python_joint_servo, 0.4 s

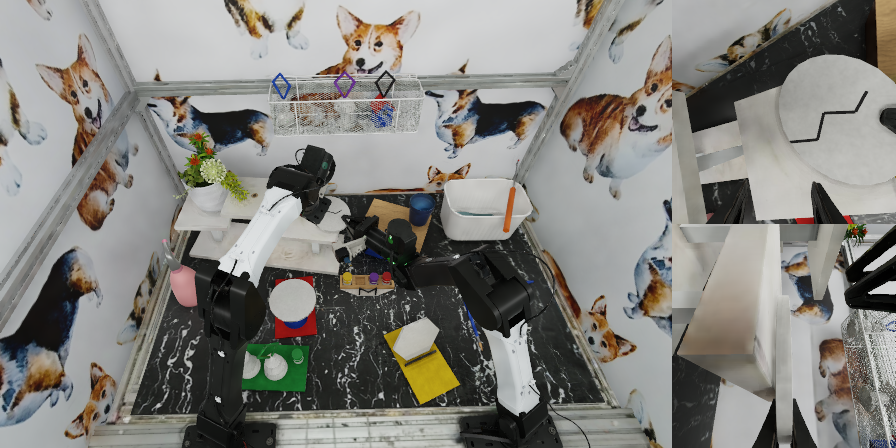R joints 29 125 70 54 -16 -90, 496 32 170, 70 72 -1, 1 1 100, 7. L joints -24 120 126 -65 -16 10, 484 131 233, 57 4 -82, -41 -86 -32, 44. Camera -129 67 884, 65 -1 -76, -3 -100 -1
right.servo_j([0.513, 2.176, 1.226, 0.945, -0.277, -1.569])
right.gripper.move(0.007)
left.servo_j([-0.425, 2.098, 2.202, -1.131, -0.274, 0.173])
left.gripper.move(0.044)

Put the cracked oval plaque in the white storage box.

right.servo_j([0.512, 2.154, 1.229, 0.929, -0.281, -1.571])
right.gripper.move(0.000)
